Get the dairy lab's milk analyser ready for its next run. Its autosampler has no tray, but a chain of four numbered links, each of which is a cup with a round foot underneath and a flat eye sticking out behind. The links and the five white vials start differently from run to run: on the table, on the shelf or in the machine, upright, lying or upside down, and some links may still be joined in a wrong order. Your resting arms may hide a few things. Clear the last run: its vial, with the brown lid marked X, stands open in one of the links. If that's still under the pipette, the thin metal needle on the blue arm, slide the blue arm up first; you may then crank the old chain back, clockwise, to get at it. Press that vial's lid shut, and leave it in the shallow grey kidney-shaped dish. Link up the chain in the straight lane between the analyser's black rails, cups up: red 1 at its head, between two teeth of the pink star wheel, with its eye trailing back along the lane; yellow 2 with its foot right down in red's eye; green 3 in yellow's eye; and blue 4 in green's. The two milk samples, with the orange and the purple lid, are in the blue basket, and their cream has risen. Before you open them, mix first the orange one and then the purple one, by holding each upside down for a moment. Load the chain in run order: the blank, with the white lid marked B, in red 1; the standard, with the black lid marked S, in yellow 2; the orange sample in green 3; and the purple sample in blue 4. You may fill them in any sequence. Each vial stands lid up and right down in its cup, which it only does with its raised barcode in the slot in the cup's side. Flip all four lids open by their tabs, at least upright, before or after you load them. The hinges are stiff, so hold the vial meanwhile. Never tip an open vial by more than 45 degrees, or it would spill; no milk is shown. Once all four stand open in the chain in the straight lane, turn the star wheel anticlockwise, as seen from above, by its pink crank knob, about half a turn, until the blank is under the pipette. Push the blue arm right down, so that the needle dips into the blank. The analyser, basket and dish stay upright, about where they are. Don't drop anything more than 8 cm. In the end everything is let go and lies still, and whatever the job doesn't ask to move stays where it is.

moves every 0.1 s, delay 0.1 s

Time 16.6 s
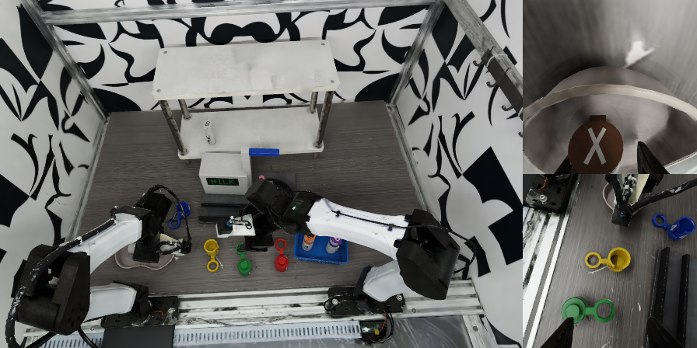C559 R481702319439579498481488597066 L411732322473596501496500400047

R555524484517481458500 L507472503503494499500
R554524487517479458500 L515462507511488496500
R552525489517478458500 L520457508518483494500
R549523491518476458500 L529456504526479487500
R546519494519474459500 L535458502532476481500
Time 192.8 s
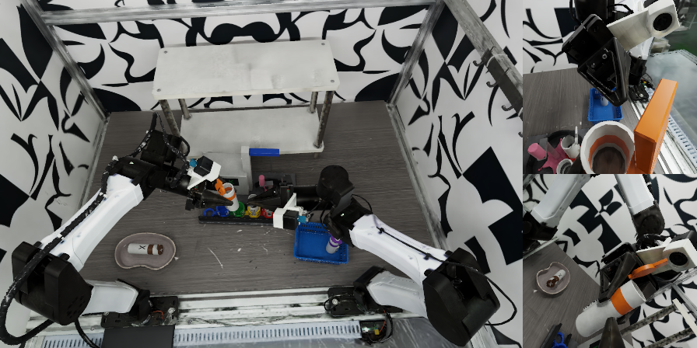C559 R489661327400499496499418557000 L480666333594529481480498402032

R495485522551505496500 L505520505502492504490
R493486525542505497500 L504520503502493504490
R494495521526504497500 L503517502502495503490
R498501516514504497500 L503512504502496503490
R500502510506503498500 L502508505503497502490
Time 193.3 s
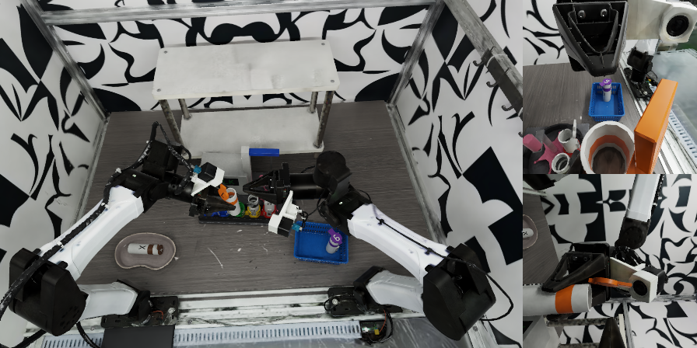C559 R486656332400500498500400505000 L481671333594530485486497401032

R501500509502503498500 L502508504503497503490
R501500509501503498500 L502508503503497503490
R501500509500503498500 L502508503502497503490
R501500508 L501507502502498502490
R500501505 L501505502
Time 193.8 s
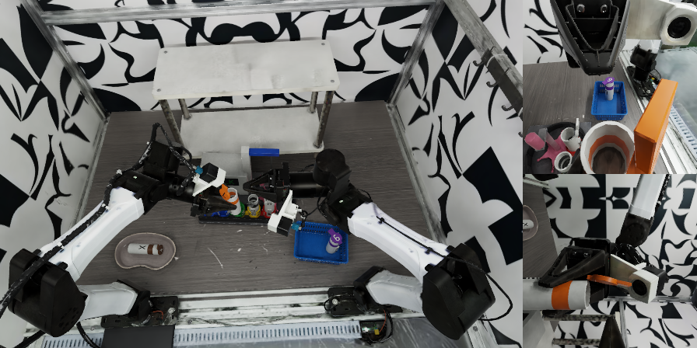C559 R487656334400501499499400501000 L481672333594532487487498401032

R500502503 L500502502
hold
hold
hold
hold
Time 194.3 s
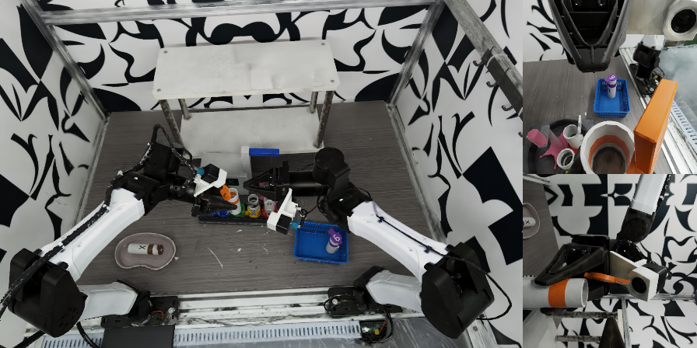C559 R487656335400502500498400502000 L481673334594533489489499401032

R488499501
R477499502500501500500
R471499499
R471497494501501500500
R480494490502500501500
R487492487503498501500
